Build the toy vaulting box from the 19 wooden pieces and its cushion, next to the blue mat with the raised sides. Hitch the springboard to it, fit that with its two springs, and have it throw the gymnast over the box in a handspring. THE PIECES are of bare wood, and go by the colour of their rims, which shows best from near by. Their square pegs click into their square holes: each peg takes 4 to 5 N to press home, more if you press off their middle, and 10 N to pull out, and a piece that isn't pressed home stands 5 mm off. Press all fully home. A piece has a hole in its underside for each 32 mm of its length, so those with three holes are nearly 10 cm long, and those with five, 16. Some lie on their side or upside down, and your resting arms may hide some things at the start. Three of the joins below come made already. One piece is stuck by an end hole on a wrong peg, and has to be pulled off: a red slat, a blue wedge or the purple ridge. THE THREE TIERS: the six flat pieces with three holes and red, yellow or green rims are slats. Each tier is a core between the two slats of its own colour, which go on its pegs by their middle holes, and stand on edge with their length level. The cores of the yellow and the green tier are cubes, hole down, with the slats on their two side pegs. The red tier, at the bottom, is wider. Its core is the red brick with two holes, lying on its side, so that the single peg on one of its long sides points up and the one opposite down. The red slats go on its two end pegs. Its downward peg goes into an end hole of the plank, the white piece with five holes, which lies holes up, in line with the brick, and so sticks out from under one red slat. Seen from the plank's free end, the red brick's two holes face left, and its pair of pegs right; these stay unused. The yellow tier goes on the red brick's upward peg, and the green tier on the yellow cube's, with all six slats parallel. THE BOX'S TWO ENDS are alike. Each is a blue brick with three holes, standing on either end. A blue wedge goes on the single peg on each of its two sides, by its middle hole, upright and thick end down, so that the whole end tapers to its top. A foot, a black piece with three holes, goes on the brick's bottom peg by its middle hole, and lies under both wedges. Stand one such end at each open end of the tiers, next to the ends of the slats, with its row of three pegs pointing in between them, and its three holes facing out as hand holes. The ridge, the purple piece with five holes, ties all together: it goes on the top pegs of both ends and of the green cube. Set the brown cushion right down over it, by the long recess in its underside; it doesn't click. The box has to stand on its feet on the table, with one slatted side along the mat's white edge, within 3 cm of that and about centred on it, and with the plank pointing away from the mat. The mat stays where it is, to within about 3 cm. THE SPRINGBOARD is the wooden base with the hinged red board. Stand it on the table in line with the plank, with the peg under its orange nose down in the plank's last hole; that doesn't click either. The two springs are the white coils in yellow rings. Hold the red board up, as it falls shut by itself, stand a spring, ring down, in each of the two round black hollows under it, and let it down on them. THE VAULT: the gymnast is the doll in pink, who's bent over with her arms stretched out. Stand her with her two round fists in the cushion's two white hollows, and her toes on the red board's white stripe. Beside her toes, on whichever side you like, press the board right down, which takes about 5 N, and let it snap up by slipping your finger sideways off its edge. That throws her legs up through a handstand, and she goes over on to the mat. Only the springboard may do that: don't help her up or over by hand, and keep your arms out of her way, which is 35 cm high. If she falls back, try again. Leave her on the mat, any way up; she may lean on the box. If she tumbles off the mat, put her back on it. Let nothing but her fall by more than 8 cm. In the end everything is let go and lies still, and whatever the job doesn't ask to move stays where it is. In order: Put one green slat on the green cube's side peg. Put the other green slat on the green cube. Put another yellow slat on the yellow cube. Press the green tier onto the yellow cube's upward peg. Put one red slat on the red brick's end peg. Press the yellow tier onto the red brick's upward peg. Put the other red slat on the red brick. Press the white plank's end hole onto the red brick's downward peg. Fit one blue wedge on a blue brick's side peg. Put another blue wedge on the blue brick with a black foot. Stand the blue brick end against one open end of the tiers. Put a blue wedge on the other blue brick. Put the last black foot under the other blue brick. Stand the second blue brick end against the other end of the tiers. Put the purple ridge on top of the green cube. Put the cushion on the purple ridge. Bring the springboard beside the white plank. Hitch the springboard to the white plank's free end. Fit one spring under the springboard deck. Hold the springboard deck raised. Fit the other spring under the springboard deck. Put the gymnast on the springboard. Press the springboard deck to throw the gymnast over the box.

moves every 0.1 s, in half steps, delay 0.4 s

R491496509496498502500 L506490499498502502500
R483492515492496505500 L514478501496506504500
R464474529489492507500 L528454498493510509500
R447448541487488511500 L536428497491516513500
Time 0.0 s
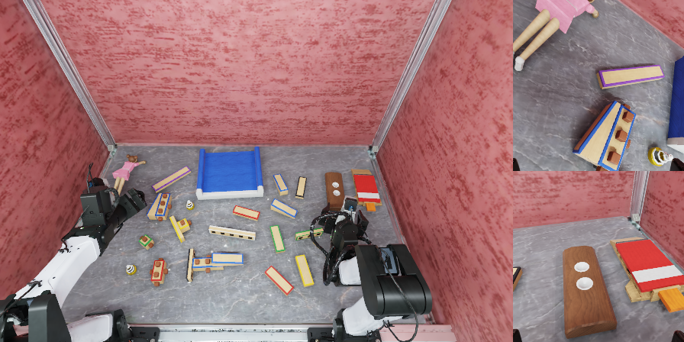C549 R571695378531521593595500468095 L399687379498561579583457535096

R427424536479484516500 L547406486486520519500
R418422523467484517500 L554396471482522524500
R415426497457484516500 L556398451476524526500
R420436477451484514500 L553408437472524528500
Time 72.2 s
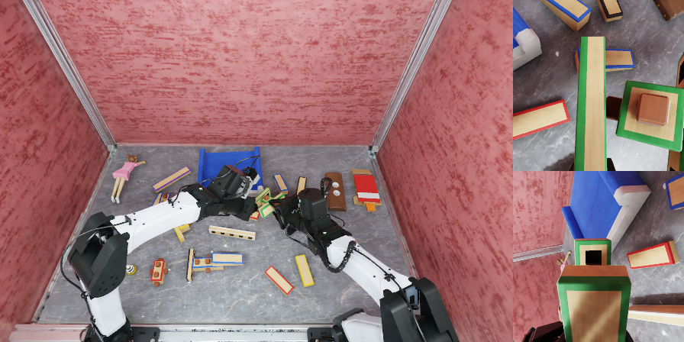C549 R512679372445549567528587460030 L498689374554577534577471443015

R476482500505488508490 L550504472486548459490
R480490500501490506490 L548504472486548457490
R484496499498492504490 L548502472488548457490
R490510499496496500490 L553484463495546460490
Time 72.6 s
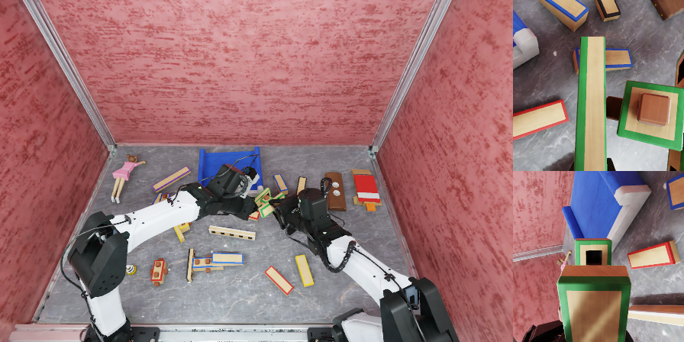C549 R512679372445549567528587460030 L498688375559575529574466442015

R496520498492498497490 L559470457499542464490
R498524498492500497490 L558466453501538470490
R498526498490500497490 L564460446499540468490
R498526498490498497490 L567456442495542468490
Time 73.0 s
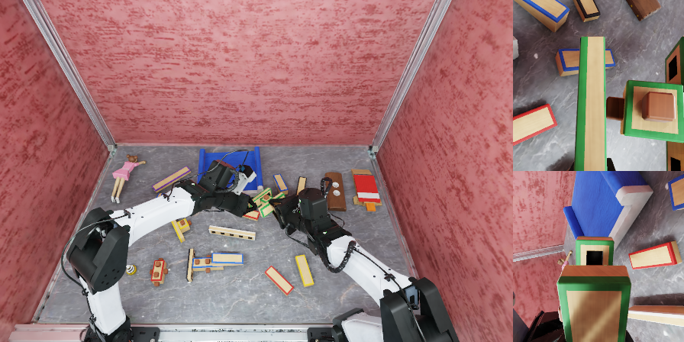C549 R512679372444549567528587460030 L498689376569569519563454438015

R498528498490498497490 L571450438493542466490
R496528498490498497490 L573448434491544467490
R496528498490498497490 L575446433491544465490
R498530498490500497490 L577448435503540464490
R498530498490500497490 L579448435513538463490
R498530498490500497490 L575450435510544457490
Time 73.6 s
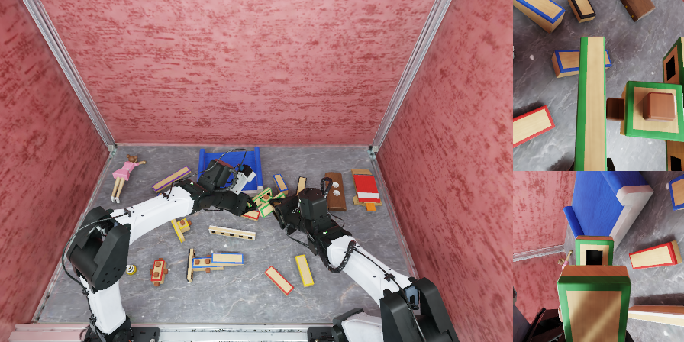C549 R511679372444549567528587460030 L497689376570569519563453438015

R496528496490498497490 L569448436506552451490
R492522497492496499490 L567442436503554464490
R492522497492496499490 L565438436504556474490
R494522499492496499490 L569438436504548474490
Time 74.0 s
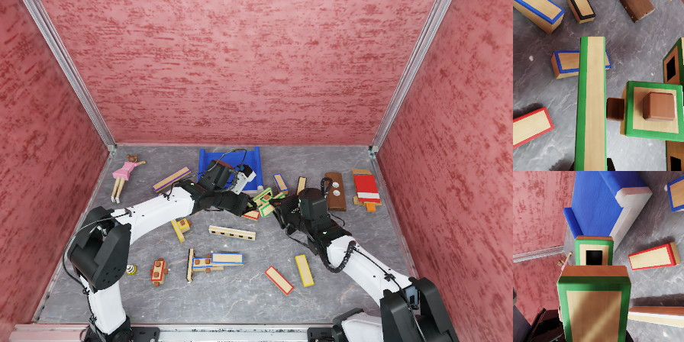C549 R512680372446550568529587459030 L498690376571568520562453437015

R496524498492498497490 L573440436501542468490
R496526496490498497490 L573444434501540464490
R496526496490498497490 L573444434501540464490
R496526498490498497490 L573444434501540464490
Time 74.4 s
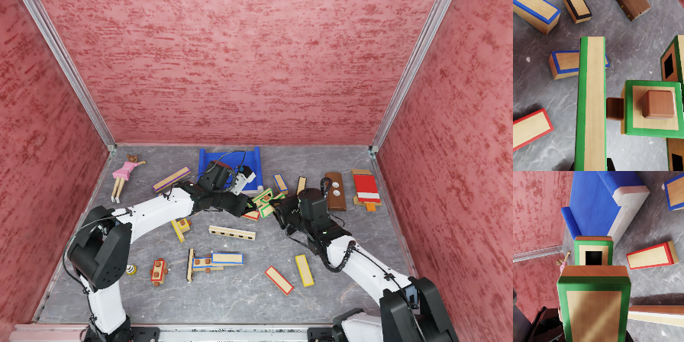C549 R512679372445549567528587460030 L497689376571568517560453435015

R496526498490498497490 L573444434501540464490
R496526496490498497490 L573444434503540466490
R496526496490498497490 L573444434503542466490
R496526496490498497490 L573444434503542466490
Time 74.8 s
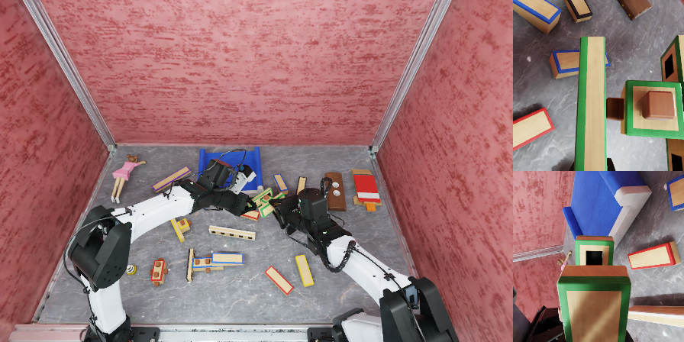C549 R512679372445549567528587460030 L498689376571568517561453436015

R496526496490498497490 L573444434503542466490
R496524498490498497490 L567452440503538468490
R496522498492498497490 L562458447501534470490
R498518498492498499490 L551470458502528476490
R498516500494500499490 L539484469500522480490
R500512500494500499490 L530494477501516484490
R500510500 L521504486499512488490
R500510500 L515508493499512490490
R498508500 L510512497499510490490
R498508500 L497524512499508492490
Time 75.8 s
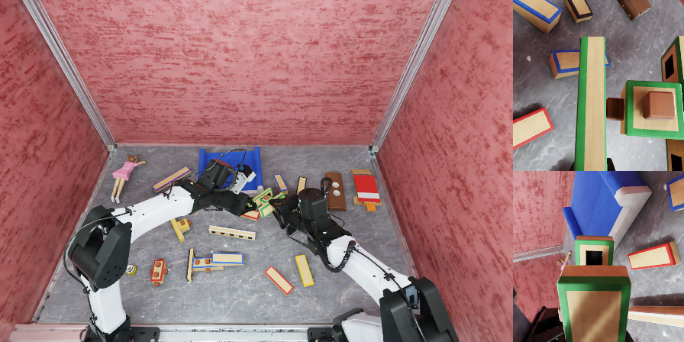C549 R512679372445549568528587460030 L498689376571568517561452436015

R496506498 L488534523499506494490
R496506498 L490534521500508496490
R496504500 L484544519501498508490
R496500502 L481550516504492518490
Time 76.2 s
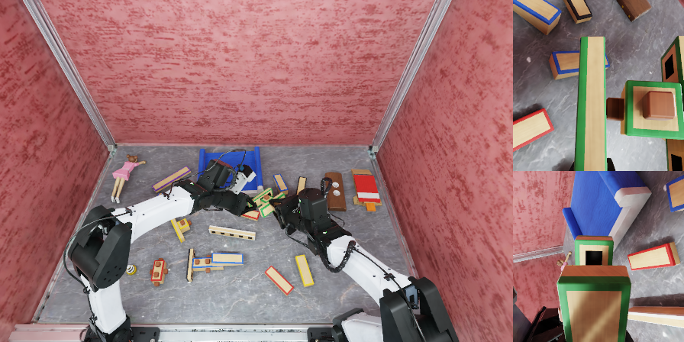C549 R512679372445549568528587460030 L498689376572567518560452436015

R496500504 L479546516506484526490
R496500504 L473544516509478531490
R496500504 L482534502506482528490
R496498504 L490522495504486522490
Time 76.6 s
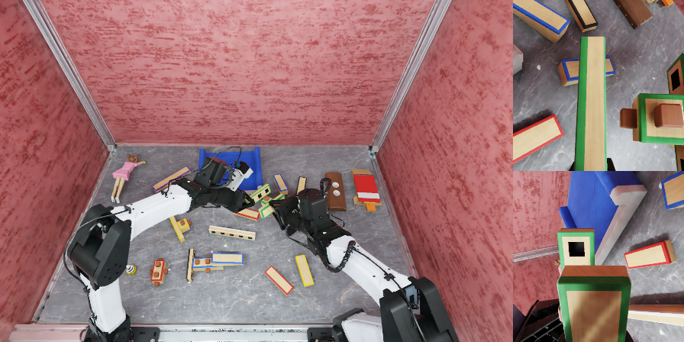C549 R512680372445550567529586459030 L495689380572566521561454436015

R496498504 L493510491501488516490
R496498504 L495500490503490512490
R496496504 L496496494503492506490
R496496504 L498494496502496504490
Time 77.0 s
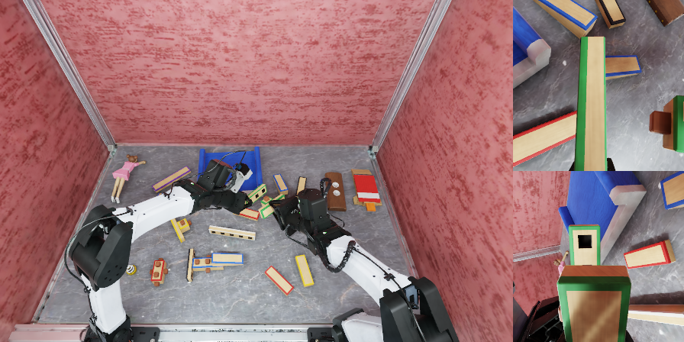C549 R512680372445551567529586458030 L494693381561574529571465439015

R496496504 L499496494
R496496504 L501498494
R496496504 L501498494
R496496504
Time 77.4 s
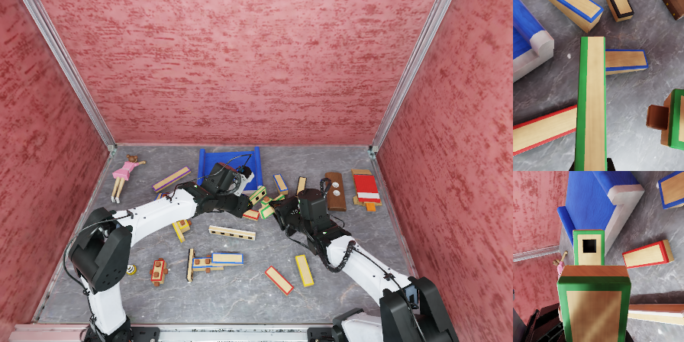C549 R512680371445551566529586458030 L494692379557576532575469441015

R496496504
R498496504
hold
hold
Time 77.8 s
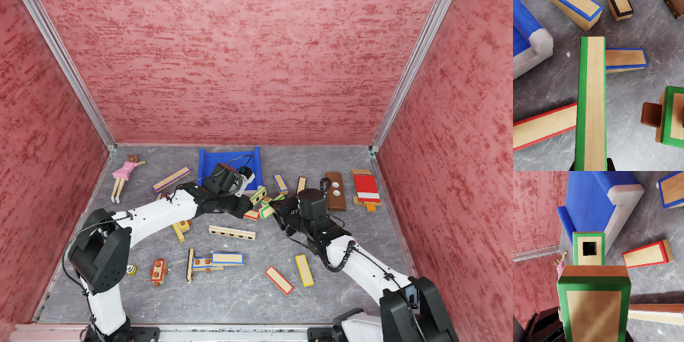C549 R512680372445551566529586458030 L494692378556576532575470441015

hold
hold
L504496496
L509492489502500498490
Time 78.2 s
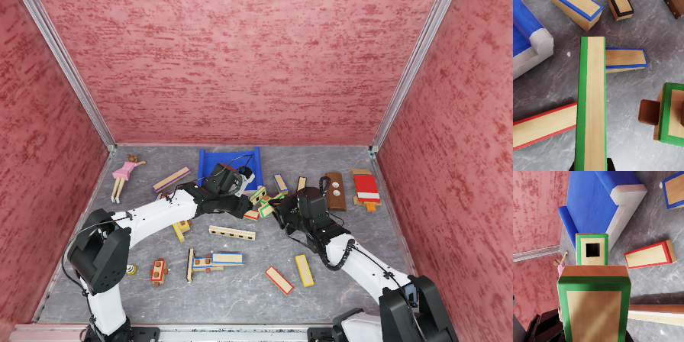C549 R511680372445551566529586458030 L494692378556576533575470442015

L513488485
L516486481
R500502500 L516490481500502498490
L515494483
R498504498 L522488480499508494490
R498508498500498498490 L534478473499514488490
R498508498 L536476473501516488490
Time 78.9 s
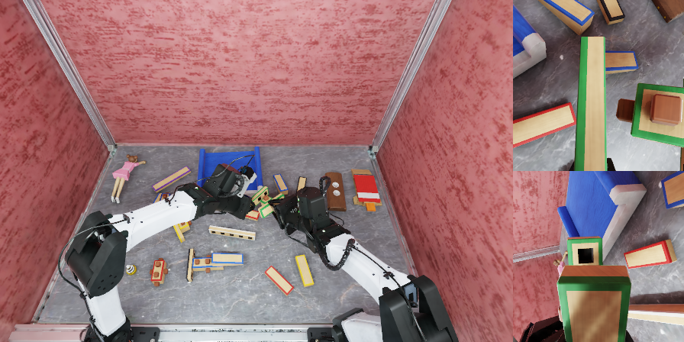C549 R511680372445551566529586457030 L497689375557575533575470441015

R498508498 L538474473501516488490
R492500499502496500490 L542480470501516488490
R486492497504494504490 L546484470499518488490
R482484498506490505490 L551490467499518488490
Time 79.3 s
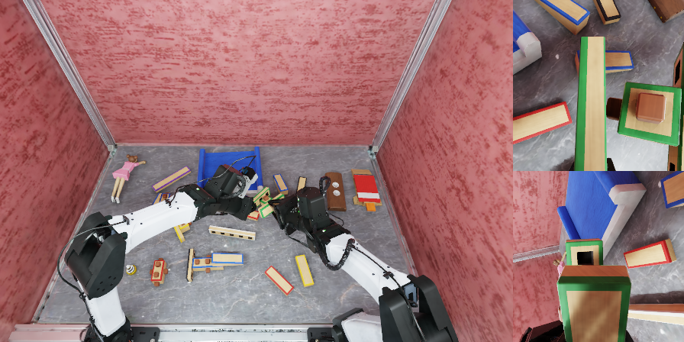C549 R511680372445551566529586457030 L497688375557575533575469441015

R476476498509488507490 L555494467497520488490
R472468498513486509490 L559500467497520488490
R466460497515484511490 L563504464497522488490
R463476489509482509490 L568492474501522484490
R462488479503480510490 L573478484506522479490
R460488479503478510490 L573476484506522479490
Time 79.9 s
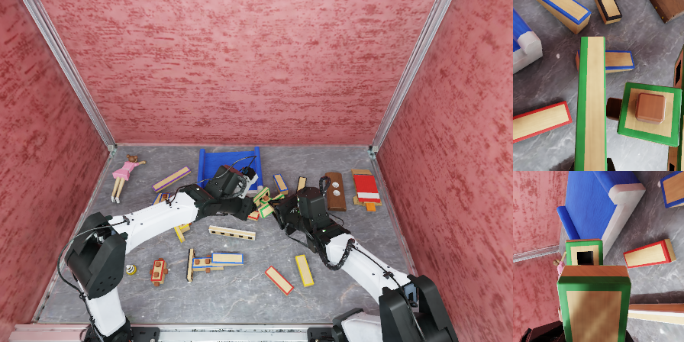C549 R511680372445551566529586457030 L497688375556576534576470442015

R460488479503478510490 L573476484506522479490
R465464495513484511490 L563500466497524486490
R473442510523490512490 L554526449487526493490
R473436514525490512490 L554532445485526493490
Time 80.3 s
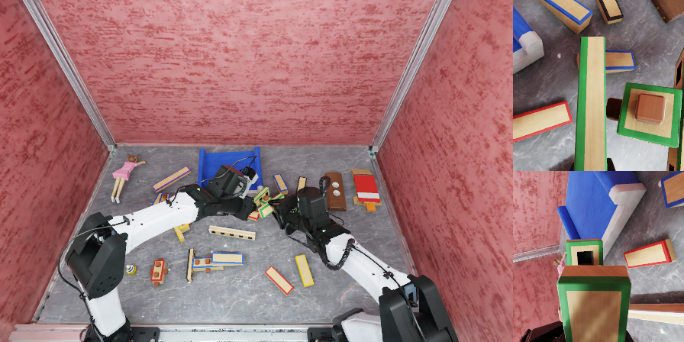C549 R511680372445551566529586457030 L497688375555576534576470443015

R473438512525490512490 L552532447485526493490
R475438512525490512490 L550532450486524495490
R470450505519488510490 L555518457488532481490
R468464497513484511490 L557506467489540467490
R472470496511486509490 L555504467487546461490
R476476496509488507490 L555504467484550457490
R480484496506490505490 L553504467486550457490
R484492495504492504490 L553504467488550457490
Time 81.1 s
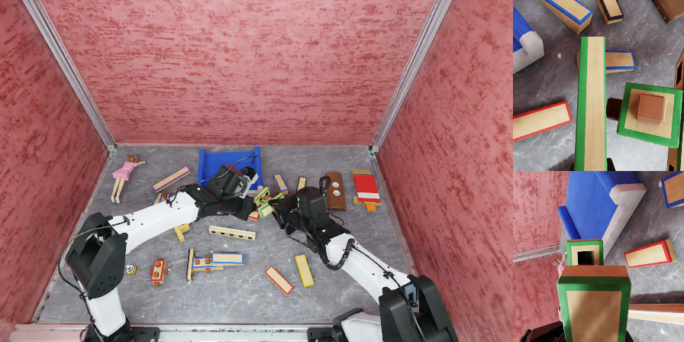C549 R511680372445551566529586457030 L497688375557576533576469443015

R492506495500496500490 L559486457495548460490
R497516494498498498490 L560472451499546464490
R497520494 L562468447503542470490
R497522494496498496490 L565462440499542468490
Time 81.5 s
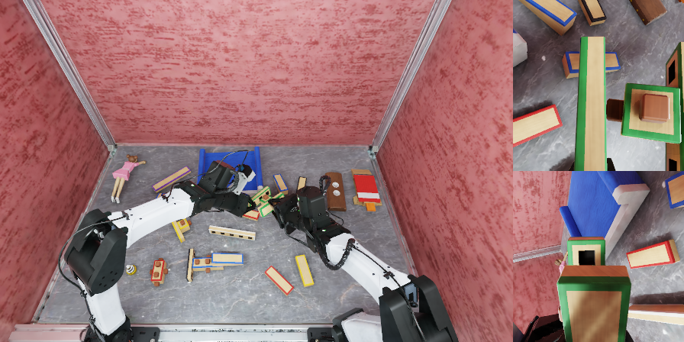C549 R511679372445551566529586458030 L497688376569569522565455439015

R497522494496498496490 L571458436495544468490
R497524492496498496490 L574452431493546466490
R497524492496498496490 L576448427491546467490
R497526492496498496490 L576448427491548467490
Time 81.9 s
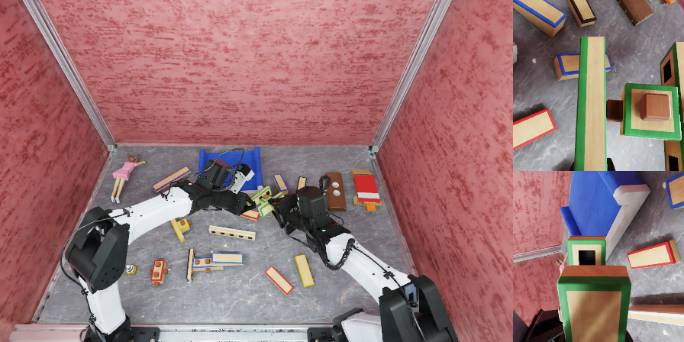C549 R511679373445551566529586458030 L497688376571567520562453438015

R497526494496498496490 L578448429503544464490
R497524494496498496490 L582450429515540463490
R497526494496498496490 L578452429510546457490
R495524492496496496490 L572450430506554451490
R494518495 L570440432505556463490
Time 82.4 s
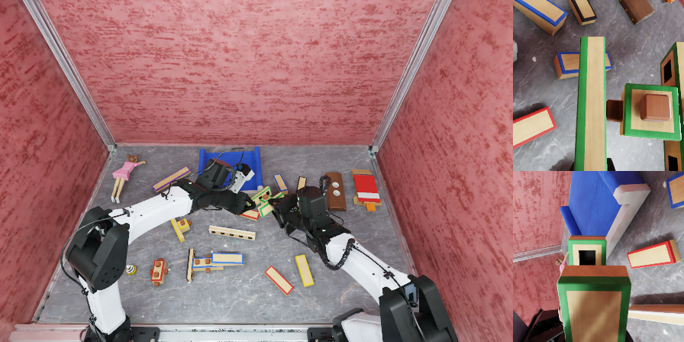C549 R511679372445551566529586458030 L497688376571568519563452438015

R494516495 L570438432506558473490
R496518494 L572438432504552474490
R497518494 L576442429501544468490
R497522492 L578446427501542464490
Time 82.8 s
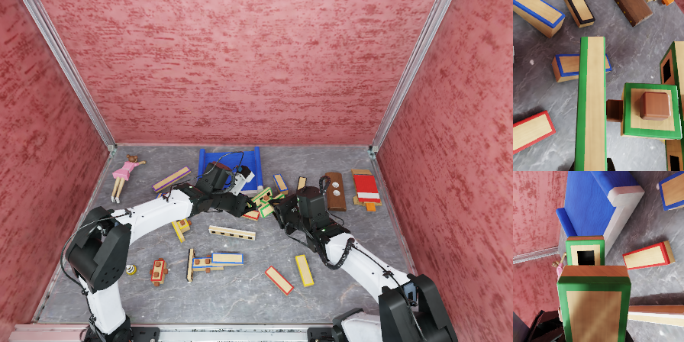C549 R511680372446552566529585457030 L497690376573565520560452437015

R497522492 L578446427501544464490
R497522492 L578446427503544464490
R497522492 L578446429503544464490
R497522492 L578446429503544464490
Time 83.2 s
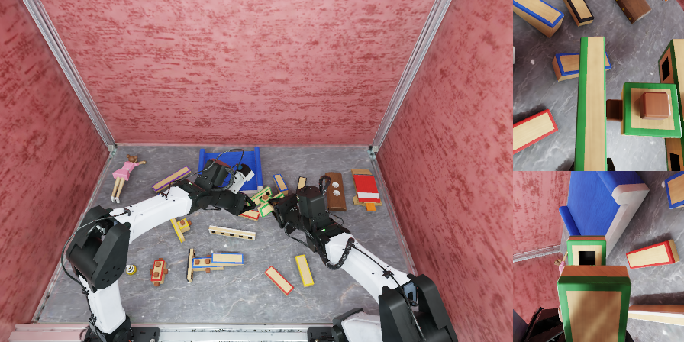C549 R511679373445551566529586458030 L497689377572567518560453436015

R497522492 L578446427503544466490
R497522492 L578446427503544466490
R497522492 L578446427503544466490
R497518494 L567458440501538470490
R499514494498498498490 L556472453502530476490
R499510494 L543486464500524480490
R502506496500500498490 L530500477499516486490
R502504496 L513508493501510492490
R502504496 L497518508502504498490
R502504496 L499520506507496507490
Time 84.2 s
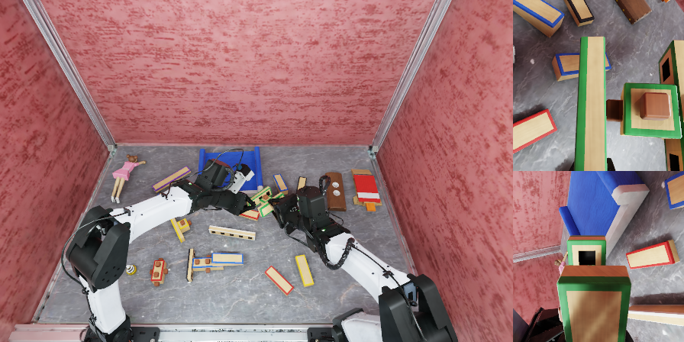C549 R511679373445551566529586458030 L497689377572567519561452436015

R502504496 L500522504512488519490
R502504496 L498516500514480527490
R502502498 L496506494515476533490
L493498493510480523490
L492492499507484515490
L498492496503492506490
R502502498 L505492492
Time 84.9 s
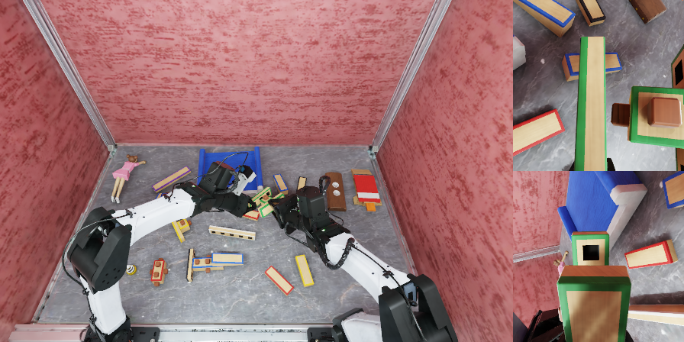C549 R511680372445551566529586457030 L498691376564572527569463438015

R500506496 L521486482500506496490
R500508496 L534476473501514490490
R494502497502496500490 L540480473501516490490
R488494495504494504490 L544486470499516490490
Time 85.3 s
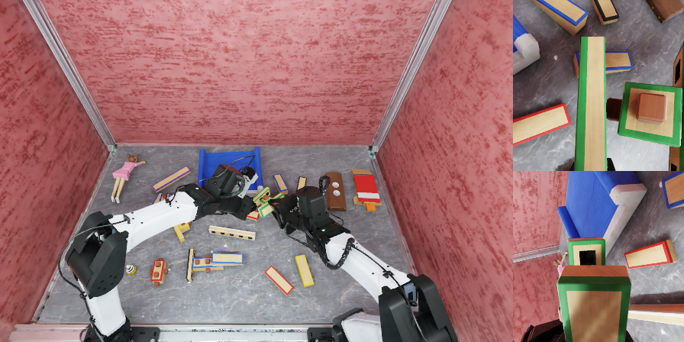C549 R511680372445552566529586457030 L497689375557575533574469441015

R482486496506492505490 L549490468499518488490
R478478496509488507490 L553494467499518488490
R474470496513486509490 L559498465497520488490
R467462495515484511490 L563502462497522488490
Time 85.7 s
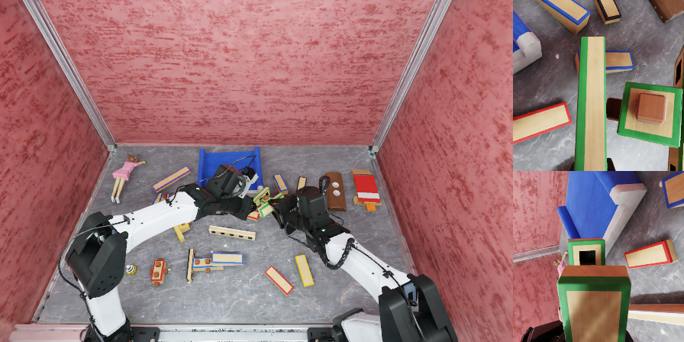C549 R511680372445552566529586457030 L497689375556576533575470442015

R465476487509482509490 L568488472501522484490
R462490477503480510490 L571474482506522479490
R462490477503478510490 L571474482506522477490
R462490477503478510490 L573474482506522477490
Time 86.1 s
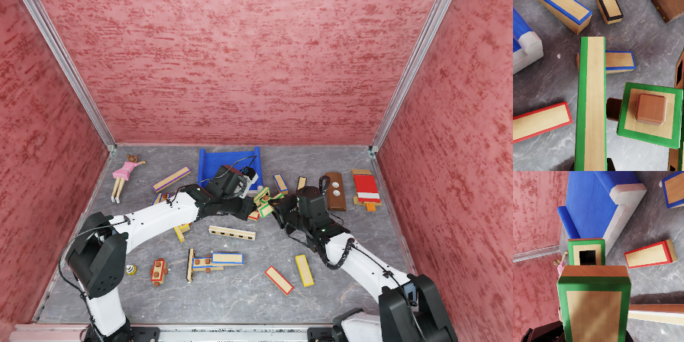C549 R511680372445552566529586457030 L497689375555576534576470443015

R467466493513484511490 L563500464497524484490
R475442508523490512490 L554524447487526493490
R475438512525490512490 L552530445485528493490
R475438512525490512490 L550530446488526495490
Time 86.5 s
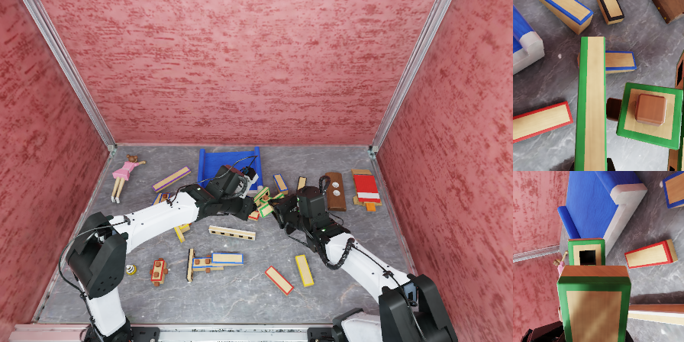C549 R511680372445551566529586457030 L497689375555576535577471443015

R475438512525490512490 L550530448488526495490
R472452502519488512490 L553518457488534481490
R467466495513484511490 L557504465487542469490
R471472494511486509490 L555502467485546461490
R477478494509488507490 L553504465484550457490
R481486494506490505490 L553504465488550457490
R485494493504492504490 L551502466490550457490
R491506493500496500490 L559486457495548460490
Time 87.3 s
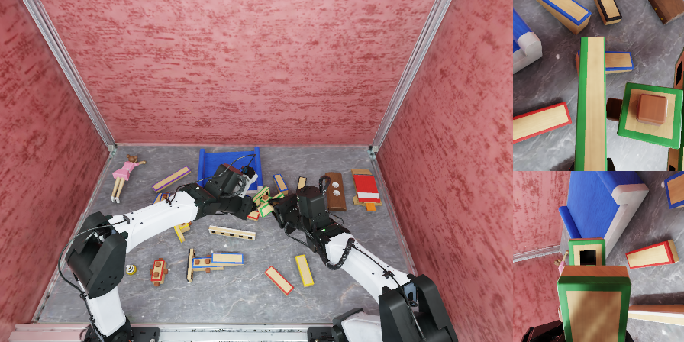C549 R511679373445551566529586458030 L497688376560574530573465442015

R497518494496498498490 L562472449499546464490
R499520492 L562466447501542468490
R497522492496498496490 L567462440499544468490
R497524492494498497490 L571456436495544468490
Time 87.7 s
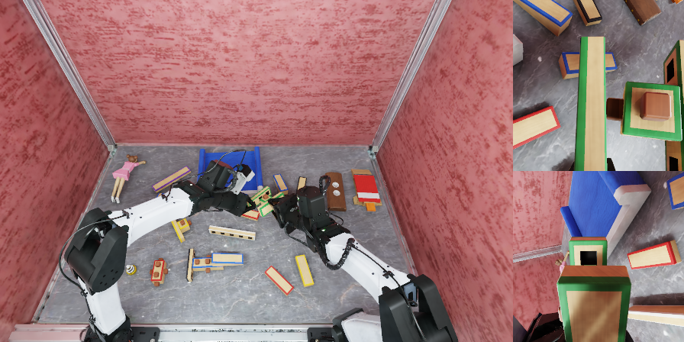C549 R511679373445550567529586458030 L497689376570568521563453438015

R497524492494498497490 L574452431493546466490
R497526492494498497490 L576448429493548466490
R497526492494498497490 L578446427491548465490
R497526492494498497490 L580448429503544464490
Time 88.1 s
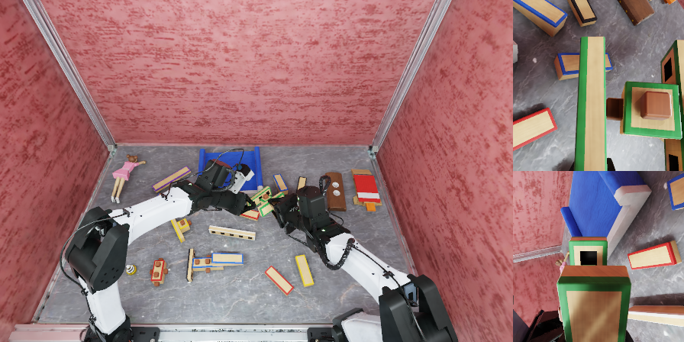C549 R511679373445550567529586458030 L497688376571568520563453438015

R497526492494498497490 L582448429515540463490
R497526492494498497490 L578450429510548457490
R495524490494496497490 L572450430506554451490
R493518493 L570440432505556463490
R493518493 L571438434506558473490
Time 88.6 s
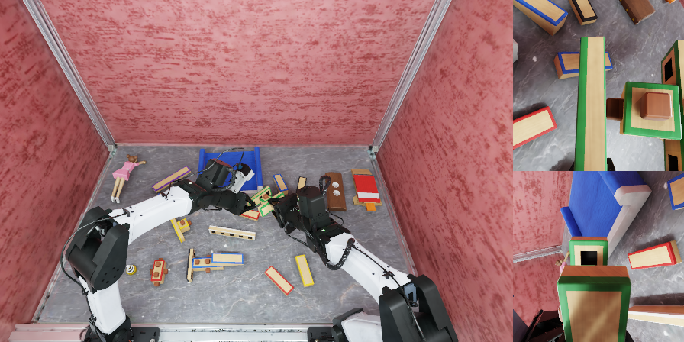C549 R511679373446551567529586458030 L497689376571567520562453438015

R494520495 L572438432504552474490
R496520494 L574442431501544466490
R496524494496496498490 L576446429501542464490
R496526494496496498490 L576448429501542464490
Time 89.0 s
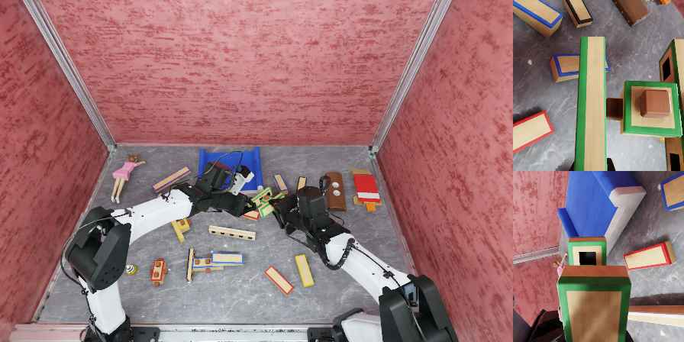C549 R511680372446552566529586457030 L497689376573566519560452436015

R493526493494496499490 L574448429501544464490
R493524493494496499490 L574448429503544464490
R496526494494496499490 L574448429503544464490
R496526494494496499490 L574448429503544464490
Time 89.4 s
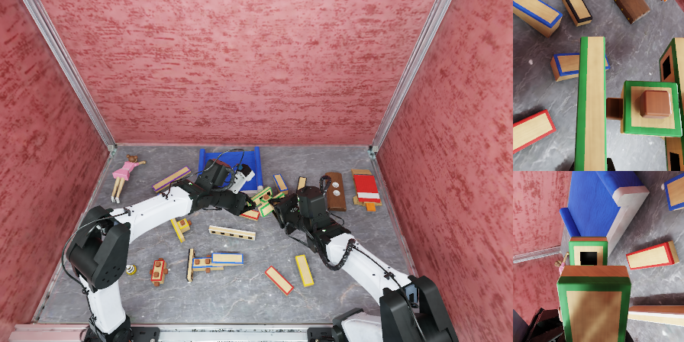C549 R511679372446551567529586458030 L497689376572567518560453436015

R493524493494496499490 L574446429503544466490
R493524493494496499490 L574446429501544466490
R493524493496496498490 L569454436501540468490
R496522494 L563460440501536470490
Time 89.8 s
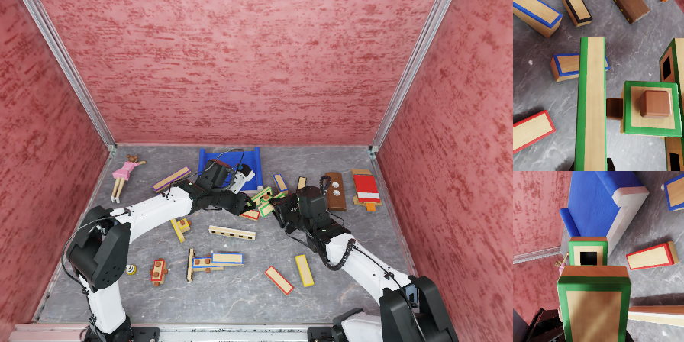C549 R511679373446551567529586458030 L497689376572566518560453436015

R496518494 L552472453500530476490
R496514494498496500490 L541486464498524480490
R498510496 L532496473499518484490
R498508496500498500490 L522506480497512488490
R498508496 L519510488497512490490
R498508496 L512516495497512490490
R498508496 L501526508499510492490
R498508496 L490536519499508494490
R498508496 L491538517500508496490
R498506496 L485548517501500508490
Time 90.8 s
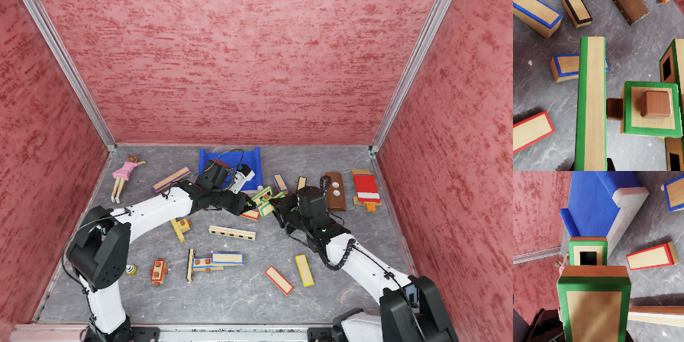C549 R512679373446551567529586458030 L497689377573566519560452436015

R498504498 L485556513502492520490
L481554514504486528490
L475552512507480534490
L486540501505482530490
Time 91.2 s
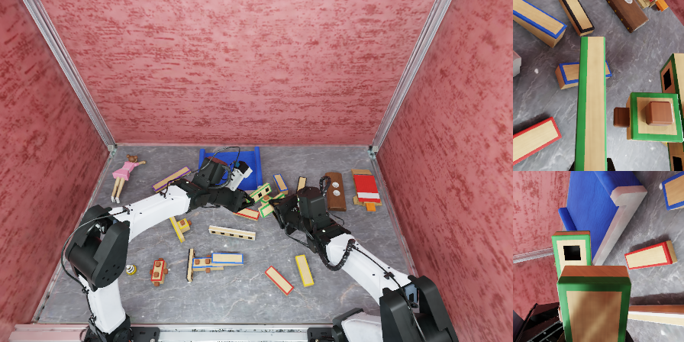C549 R511680372446551566529586457030 L496688380574564520559452435015

L494526495504486522490
L497514490503490516490
L497504492503492512490
L499498492501494508490
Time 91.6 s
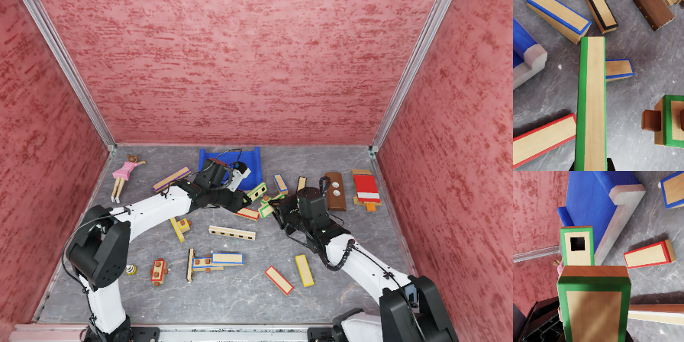C549 R511680372445552566529586457030 L493691381564571529569462438015

L503494490500494504490
L505496492
L503498492
L500502496
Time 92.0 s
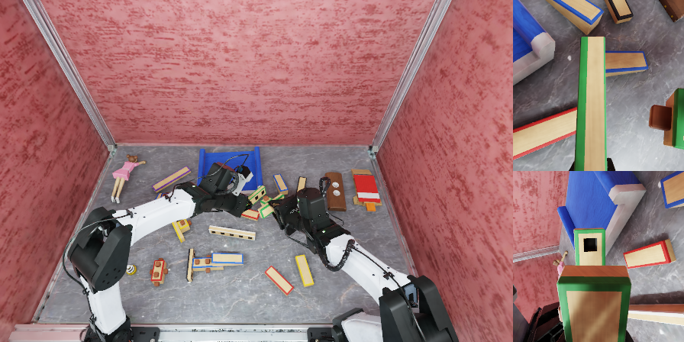C549 R511680372445551566529586458030 L493692379558575532574468440015

L498504498
L498506498
L500506498
L500506498
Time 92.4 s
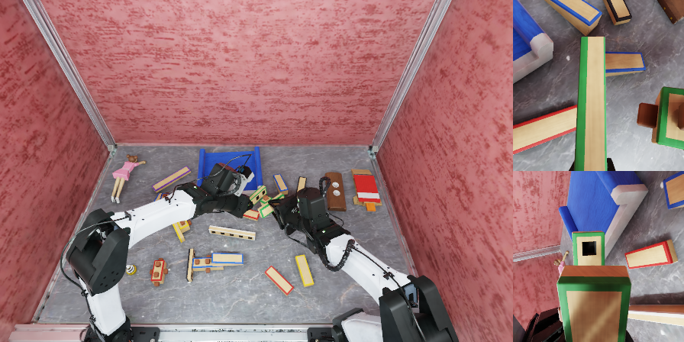C549 R511680372445551566529586458030 L494691378557575533575469441015

L500506498
L500506498
L500506498
L500506498
L500504498
L500506498
L500504498
L500506498
L500504498
L500504498
L500506498
L500504498
L500504498
L500506498
L500506498
L500504498
L500506498
L500504498
L500504498
L505502492
L509498485500502500490
L514494481
L514490479
L512490479
R500500500498498500490 L512490481498502498490
R498504500 L520482480499506494490
